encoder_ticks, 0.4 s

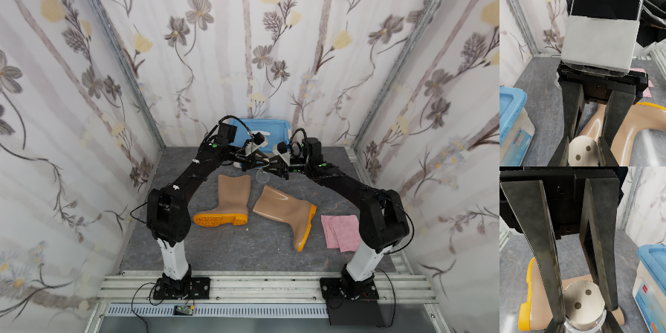R joints 20 101 75 1 -58 -24, 390 -12 258, 16 96 -23, 99 -16 3, 31. L joints -23 107 100 -35 54 38, 389 -3 291, 9 -91 -40, -100 -9 -4, 25. Camera -134 51 882, 64 1 -77, 0 -100 -1
2275,3199,2899,2065,1386,1778,31,1788,3269,3191,1647,2666,2484,25

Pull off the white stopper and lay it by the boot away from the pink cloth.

2276,3212,2894,1963,1418,1761,20,1811,3253,3369,1521,2688,2535,0
